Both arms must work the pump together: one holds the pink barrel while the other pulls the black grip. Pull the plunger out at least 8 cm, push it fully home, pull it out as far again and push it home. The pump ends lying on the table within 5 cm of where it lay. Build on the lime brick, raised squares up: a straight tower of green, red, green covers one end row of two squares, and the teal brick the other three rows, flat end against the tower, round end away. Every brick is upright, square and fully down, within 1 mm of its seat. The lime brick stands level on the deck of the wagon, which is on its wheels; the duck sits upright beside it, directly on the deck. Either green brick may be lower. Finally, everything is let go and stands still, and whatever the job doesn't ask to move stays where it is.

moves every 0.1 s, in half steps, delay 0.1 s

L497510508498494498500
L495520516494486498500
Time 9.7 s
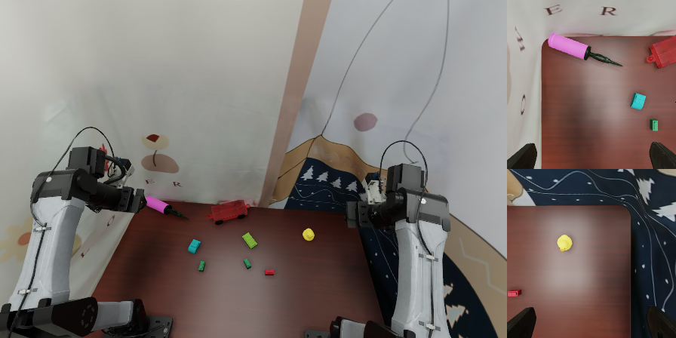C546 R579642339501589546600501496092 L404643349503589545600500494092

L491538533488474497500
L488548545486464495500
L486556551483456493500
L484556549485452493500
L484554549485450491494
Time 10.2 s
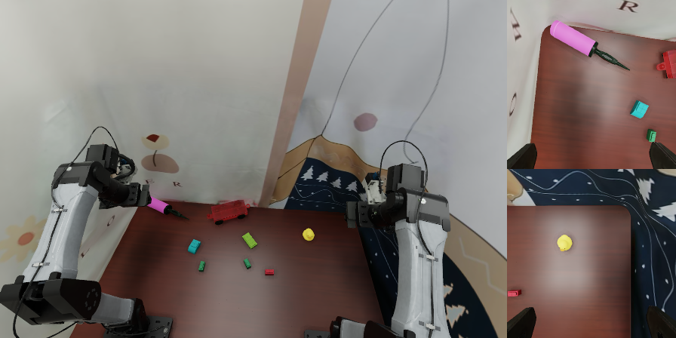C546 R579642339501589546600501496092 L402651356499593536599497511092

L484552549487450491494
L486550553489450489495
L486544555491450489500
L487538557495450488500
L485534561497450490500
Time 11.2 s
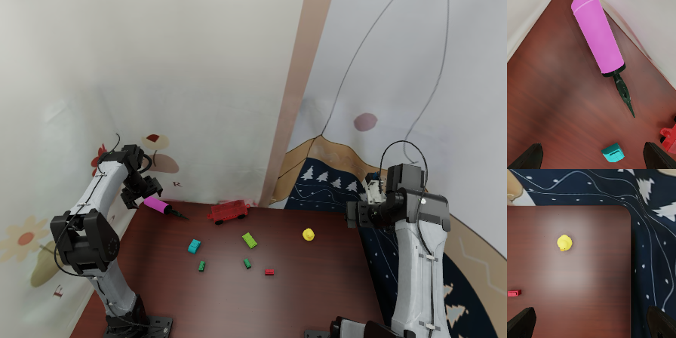C546 R579642339501589546600501496092 L397677375499599513575492566081

L483542566503448482500
L489548561503452482500
L490550555505458484500
L492544547505464486500
L495524533505474490500
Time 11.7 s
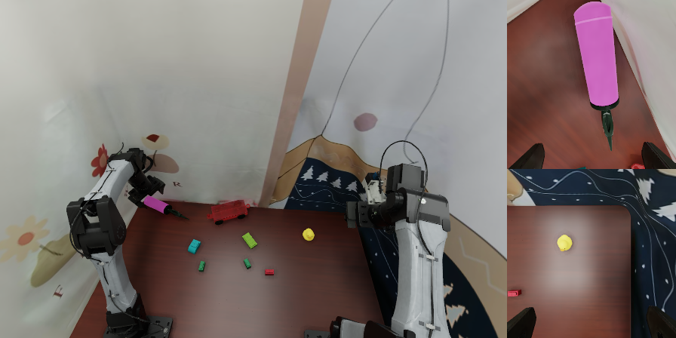C546 R579642339501589546600501496092 L395689385504599511553488584080

L496524522503482492500
L498524520504488496500
L497530514502490496500
L497536508498492496500
L498534504498494496500
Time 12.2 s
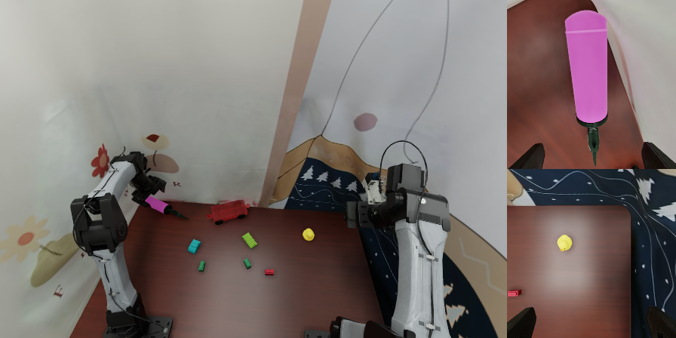C546 R579643339501589546600501496092 L395693389506599515545484588080

L498530506498496496500
L498526504498496496500
L498528506
L498526506
L498522502
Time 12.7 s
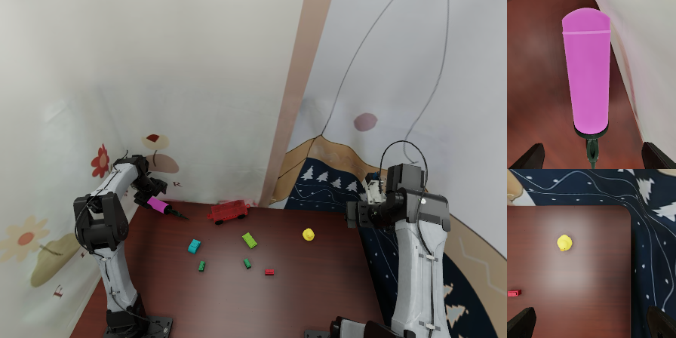C546 R579643339501589546600501496092 L395697390507599514543484589080

L498516502
L498512502
L498512502
L498512502
L498512502
L498510500
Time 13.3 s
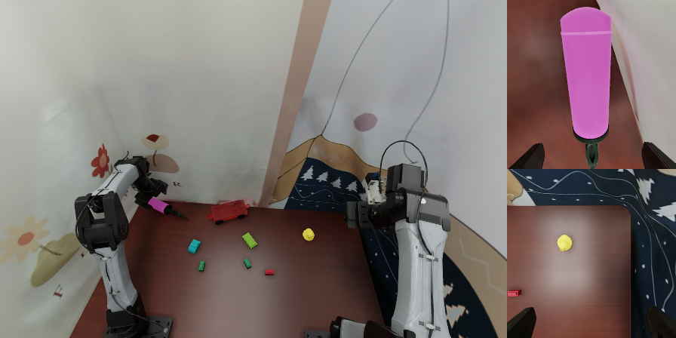C546 R579643339501589546600501496092 L395699390507599514543484589080

L498506500
hold
hold
hold
L498510500
L500520502500498500500
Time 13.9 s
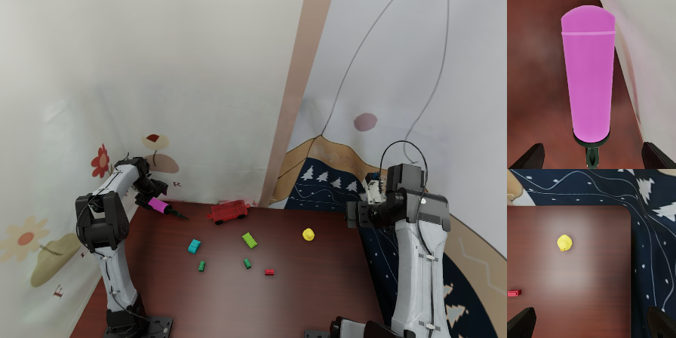C546 R579643339501589546600501496092 L395700390508599514542485589080

L502536500
L502544500
L504538498
L504532498498498500494
L504524502500498500494
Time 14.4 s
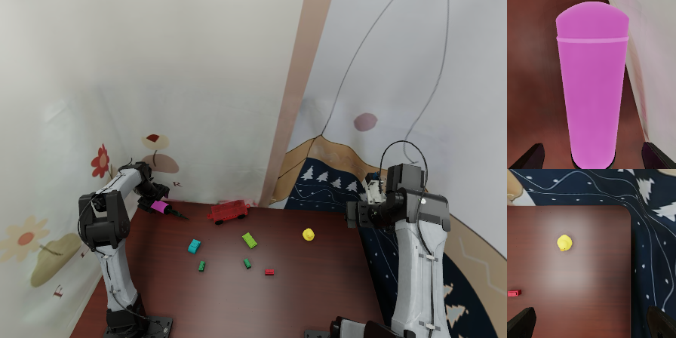C546 R579643339501589546600501496092 L394707391507599514541484590078

L504522502
L506522500
L506516500
L506514502498502500494
L504514506500502500494
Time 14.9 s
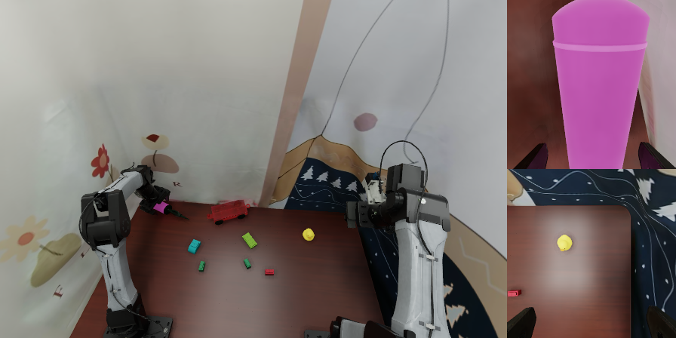C546 R579643339501589546600501496092 L394711391507599514540484590073

L506516505
L506512504
L506506502
L506502502
L506500502
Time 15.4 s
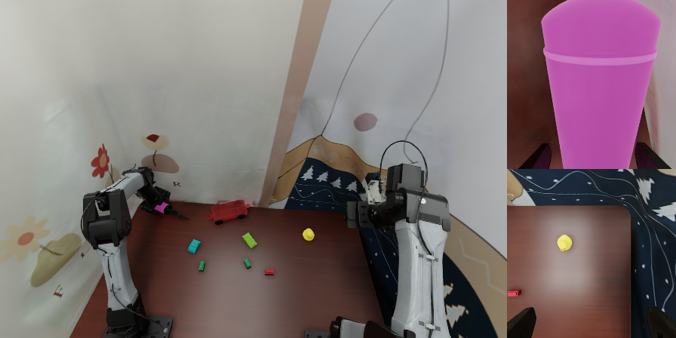C546 R579643339501589546600501496092 L394714392507599514540484590069

L506500502
L506500502
L506500502
L504500502
hold
R478506504502494500500 L502500502500500500461
R456514508506490500500 L502500502500500500461
R435518511510484499495 L502490500500500500481
R424516508514484501495 L500480498500500500488
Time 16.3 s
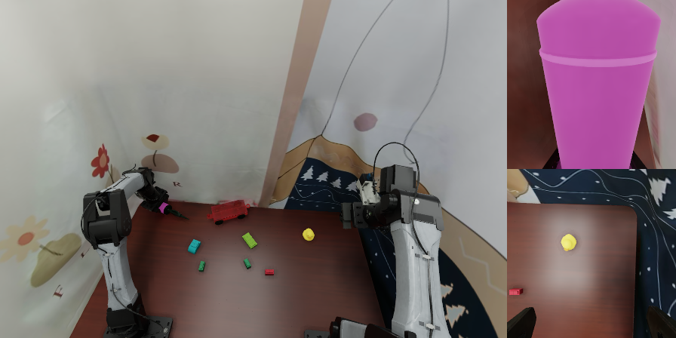C546 R575645340498589546600501501091 L394714392508599514540484590043

R420516506514484501500 L500470498500500500488
R420518506512484501500 L505452492500502502488
R421520510512486501500 L513436487500502504490
R423522510512486501500 L517420487502502504490
R422522508512486503493 L539418481502504506490
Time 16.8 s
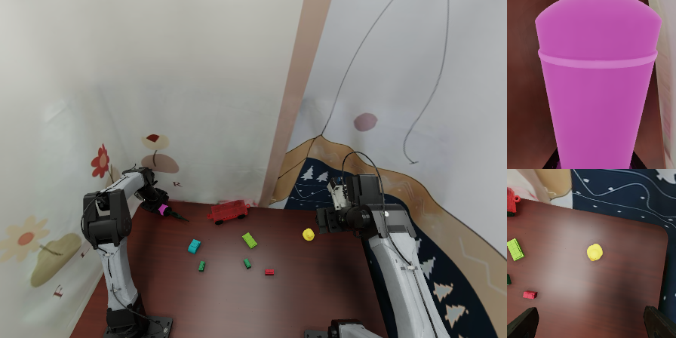C546 R557650343490585552598501518088 L396714388509599508540490591043

R424520508512486503493 L555418482505506510490
R425520510512486503500 L564424475503508512490
R423520510512486503500 L569436460499506514490
R423520510512486503500 L564450451495504514490
R423522510512486503500 L560454447493502515490
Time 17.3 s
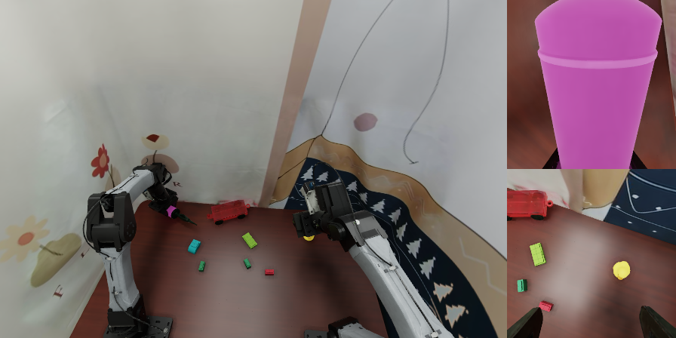C546 R541655346481580556595501531081 L408707382507600502546495589043

R452516506508492501500 L535456467499500512490
R452520508506492502493 L511458485505498510490
R441520513508490503493 L492462497509496507490
R421526512508484503500 L488462497508496505490
R419534511506482504500 L490462497506498505490
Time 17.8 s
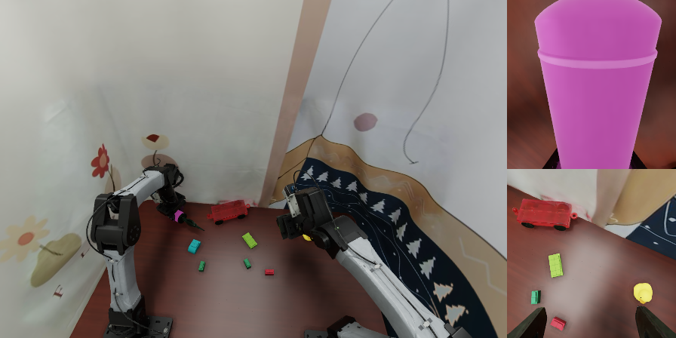C546 R525659348471574560590501543075 L417706376503600495548503588043

R419534513506482504500 L490462497508498505490
R419532511508482503500 L490466501508498503490
R446522506504490502500 L494478500506498504490
R446524504504488502493 L498494500
R437522511508486503493 L500504498
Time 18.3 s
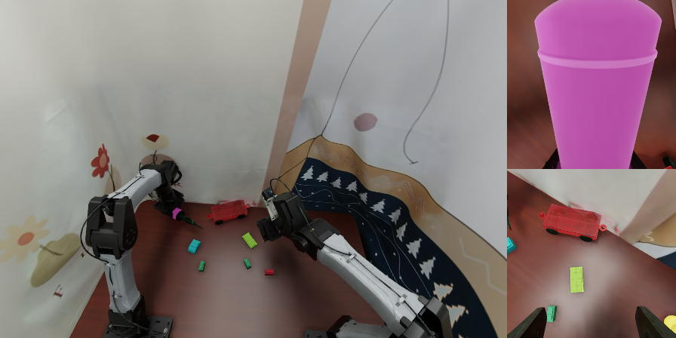C546 R510664350462571559585501553075 L416701376501600500547500588043

R419530511508482503500 L500504498
R416538507506480502500 L500504498
R416536507506478504500 L500504498
R416534507508476503500 L500504498
R414534505506474504493 L500504498
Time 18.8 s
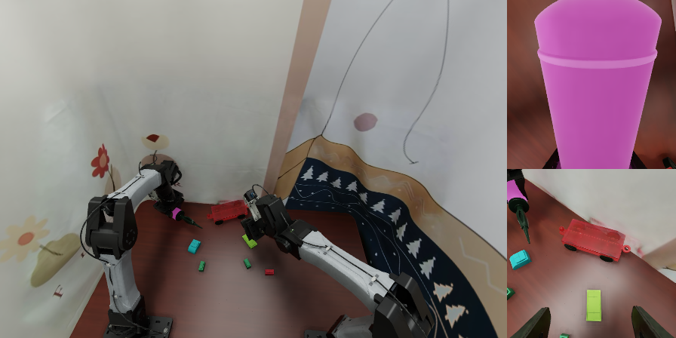C546 R494669354452564560578500562068 L415701376500600500547500589043

R410536501506472504493 L500504498
R406530502506472505500
R404522502509472509500
R400514504509472511500
R398504508511472511500
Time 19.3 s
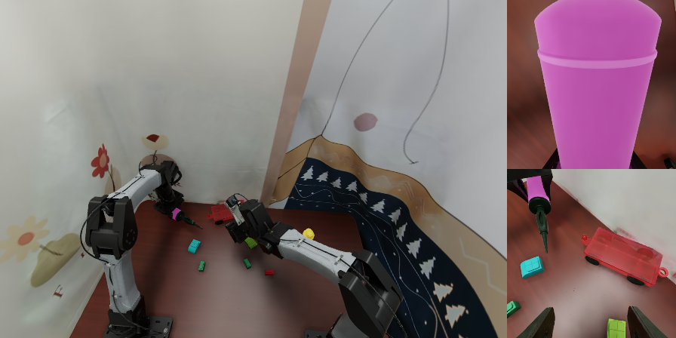C546 R480678356443561555570500572062 L415701376500600499547501589043

R395500511511472513493
R395498511511470515493
R394500509511470513500
R398508508509474513500
R404508510509476511500
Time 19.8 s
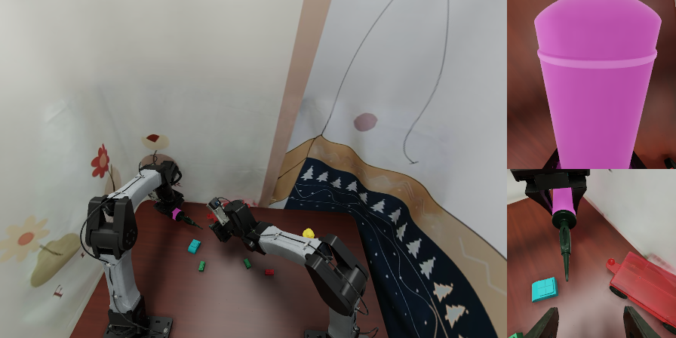C546 R463684359433555549559500581055 L415701376500600499547501589043

R416508509507480509500
R434498507507484509500
R444494506507488509500
R450494506507490507500
R452496508507490507500
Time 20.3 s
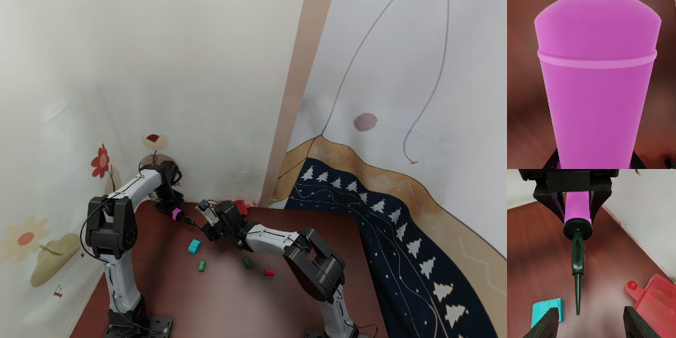C546 R450690361427552544551501586055 L415701376500600499547501589043

R456498506505492508500
R460494505504492506500
R462492503504492506500
R462488503505492508500
R462492503504494506500
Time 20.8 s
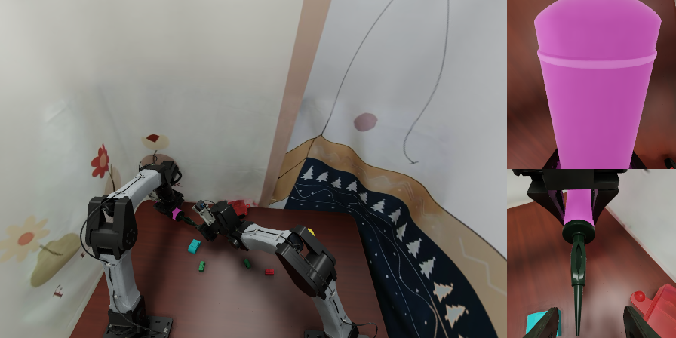C546 R446693363426552543550500586055 L415701376500600499547501589043

R464494503504494506500
R468490501504494506500
R472484502505494508500
R474480502507494507500
R476480502507494507500
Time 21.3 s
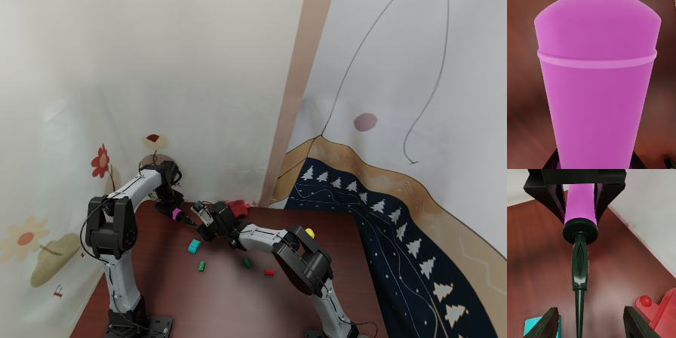C546 R445695363426552542550501587055 L415701376500600499547501589043

R476480500504494506500
R478482500504494506500
R482486497504496504500
R488494497
R492498499
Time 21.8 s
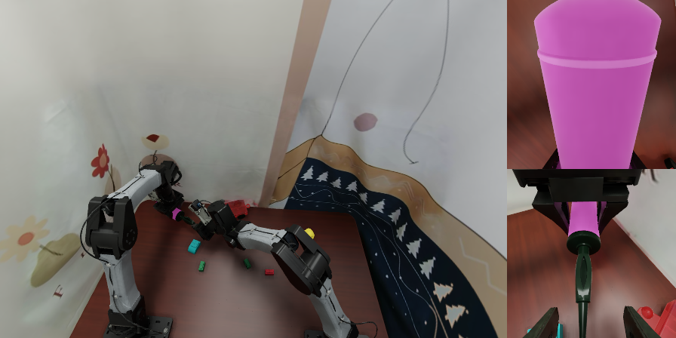C546 R443693364424549542549500587055 L415701376500600499547501589043

hold
hold
hold
R488504505500498500500
R475510508
R457522512
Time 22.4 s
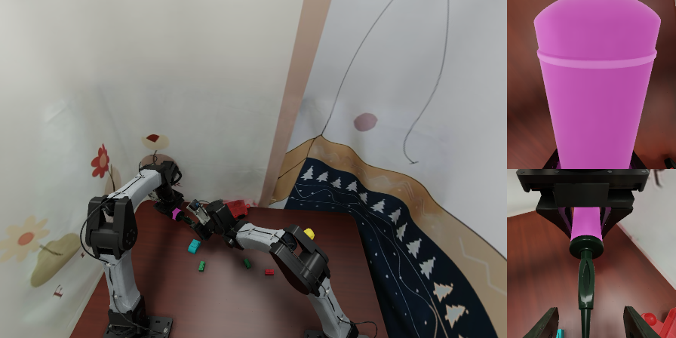C546 R440693364423548542548499588055 L415701376500600499547501589043

R449534512498496498500
R455536512
R467532513
R485520507496500498485
R494508502498500498485
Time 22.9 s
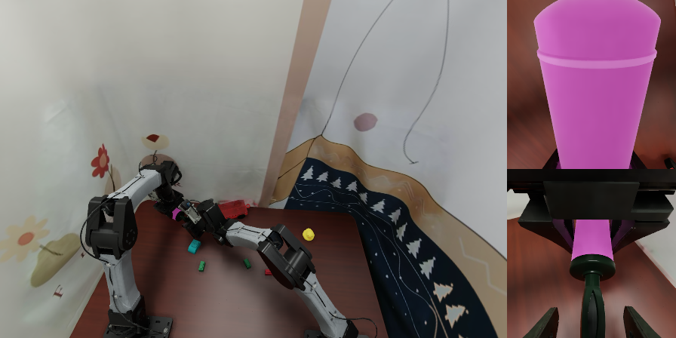C546 R431698367422548540546499589051 L415701376500600499547501589043

R500504498498500498493
R500504498
R502508498
R502508498
R502508498498500498469
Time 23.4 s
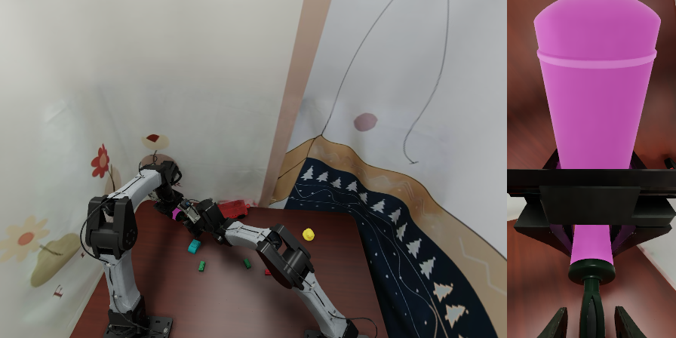C546 R430698368422548540546499589040 L415701376500600499547501589043

R502506498498500498469
R500504498498502500486
R500504500498502500488
R502504498498502500488
R502504500498500500488
R521508490
R543510481
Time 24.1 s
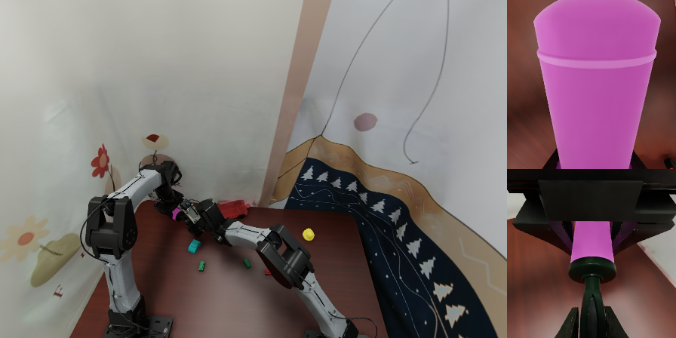C546 R430698368422548540546500589022 L415701376500600499546501589043

R570516466
R589512461 L504496504
R575508466 L504492506
R577506466 L504492506
R585506461 L502492506
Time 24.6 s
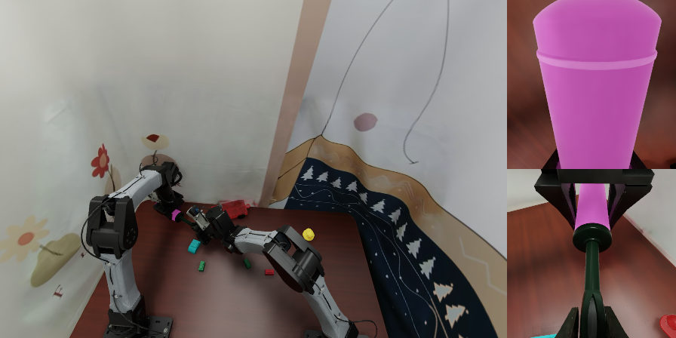C546 R440700361421547540546502589022 L415702375498600498547503588043

R574504466 L502492506
R568504470 L504492506
R568504470 L502492506
R558506475 L500492506
R545506482 L500492506
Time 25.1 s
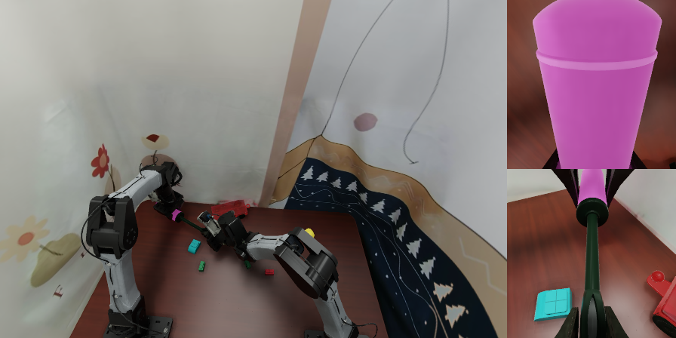C546 R451700356422547540546501589022 L415702375499600498547502588043

R531508489 L500492506
R527510492 L500492504
R502496502 L500494504
R477482510 L500494504
R475478512 L500494504
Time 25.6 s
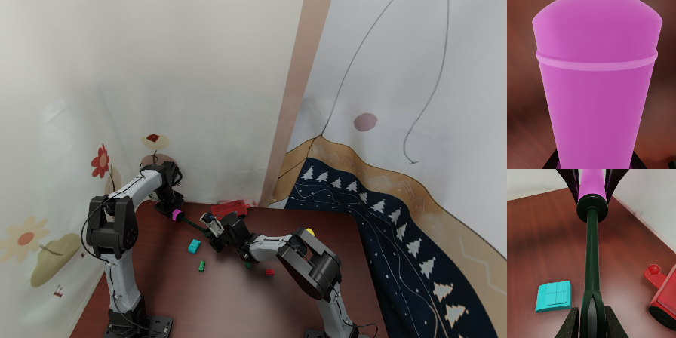C546 R452699356422548540546501589022 L415702375500600498547502588043

R458482523 L498496502
R440486529 L496502498
R428486532 L494502498
R424486532 L494502498
R422484532 L494502498
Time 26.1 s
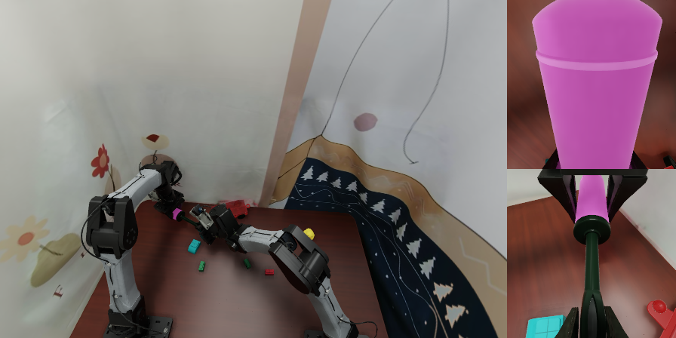C546 R442698362423550539545500589022 L416701376502600498546501589043

R426484530 L494502498
R430482528 L494502498
R432480526 L494502498
R447474516 L496502498
R462470507 L509502491
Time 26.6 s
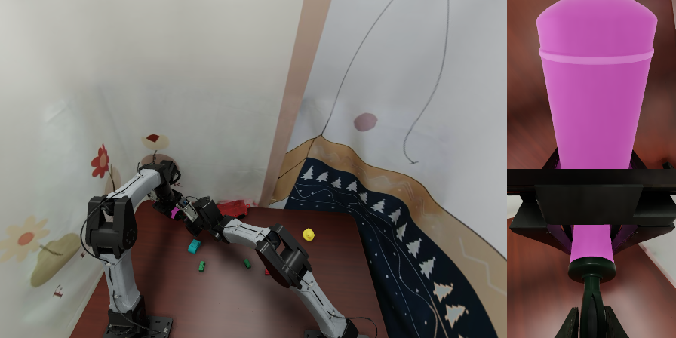C546 R428698369423551538545501589022 L413701377498600500545501589043

R478468502504502504490 L525502488495504492490
R482468501506502505490 L531502487495504490490
R508488495506502505490 L533502487495504488490
R529508490506502505490 L533502487495504488490
R541516487506502504490 L533502487495504486490
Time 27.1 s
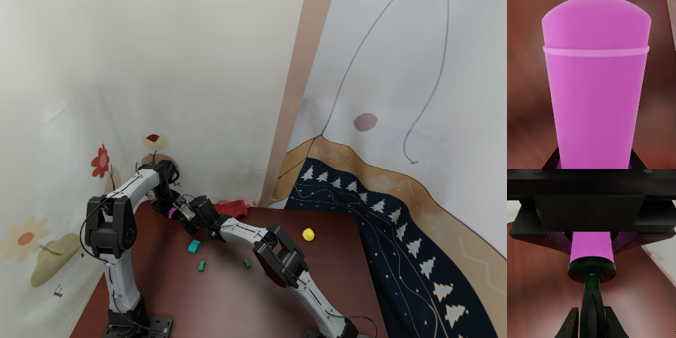C546 R426698369422550538545502589022 L411701377493600500546503589043

R566514475 L531502489495502484490
R581514463 L519502492497500486490
R587514459500498494490 L510502495497498490490
R589512457500496494490
R591510455500496494490 L494498500
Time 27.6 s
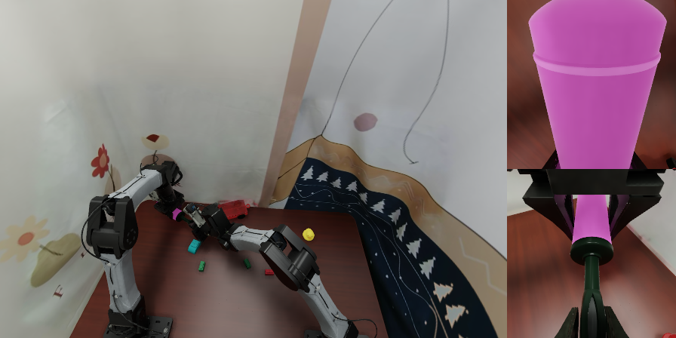C546 R437699364422547542548501588022 L416701376500600498548501588043

R586508453500494494490 L492498503
R585508455500494496490 L492500503
R583506457500494496490 L492500503
R566506467500494496490 L490498503
R546508476500496496490 L492498503
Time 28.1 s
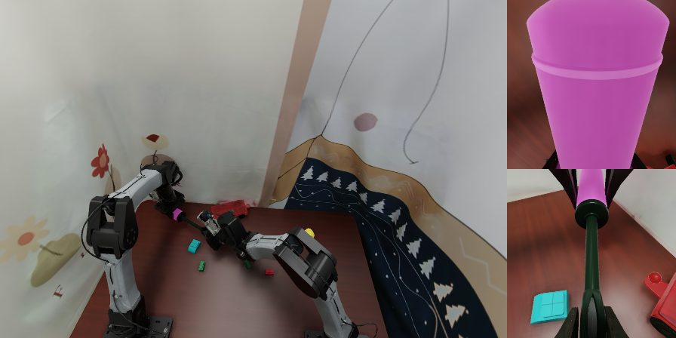C546 R451700357422547541547501588022 L417701376502600498548501588043

R531510483 L490500503
R525510486 L492500503
R500496498 L494498502
R475480508 L494498502
R473478510 L494500502
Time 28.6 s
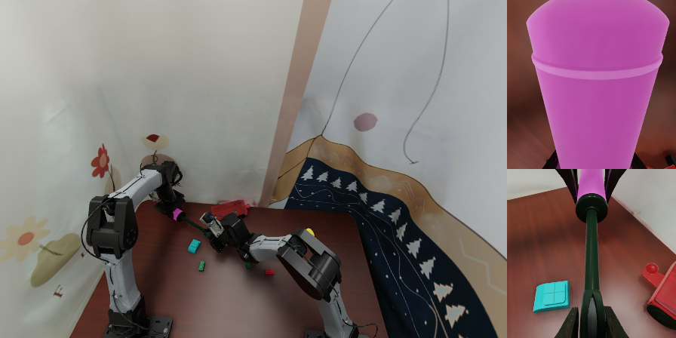C546 R452700356422548541547501588022 L416701375502600498547501588043

R456480524 L496500504
R438480531
R428480534
R425480534
R423480536
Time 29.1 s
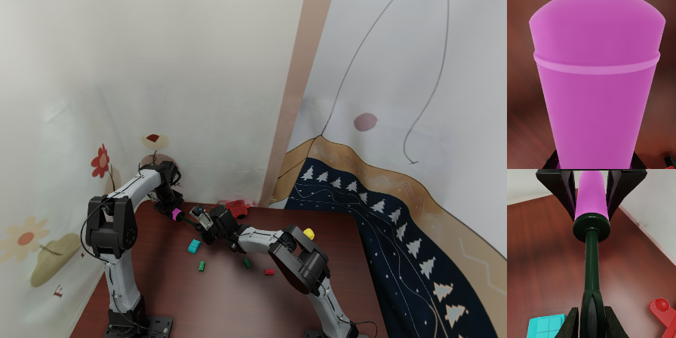C546 R442699362423550539546501589022 L416701376502600498546501589043

R426480534
R436480527
R448478522
R455478518
R465478513 L506502498
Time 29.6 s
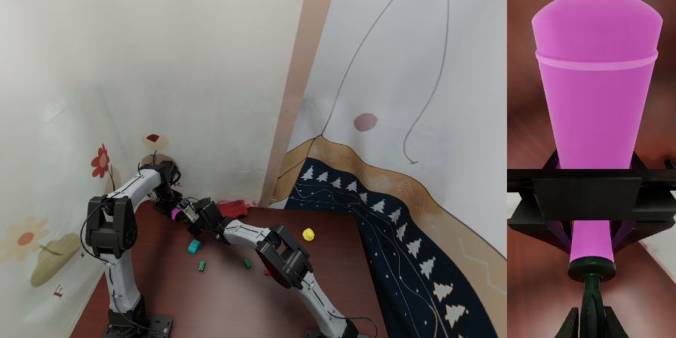C546 R429698368423551539546502589022 L414701376499600499546501589043

R473474508506500504490 L516504495
R476468504506500504490 L523506492497502492490
R486468501506500504490 L529506492497502490490
R492466499508500505490 L531506491497502488490
R500468498508500505490 L531506491497502488490
